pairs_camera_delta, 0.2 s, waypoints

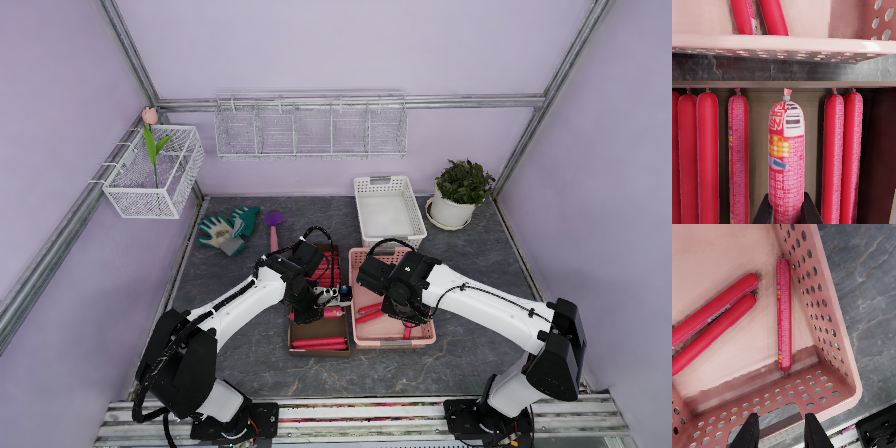R 175 217 761, 22 45 86, 93 18 -33, 28. L -42 238 819, 34 59 73, 7 76 -64, 15. Camera 870, 0 -64 -77

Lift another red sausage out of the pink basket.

R: position x=+0 y=+38 z=+46 rotation rx=-6.4 ry=-0.2 rz=+0.5 grip=+1 | L: position x=+5 y=+10 z=+44 rotation rx=+0.0 ry=-0.1 rz=-0.3 grip=-5
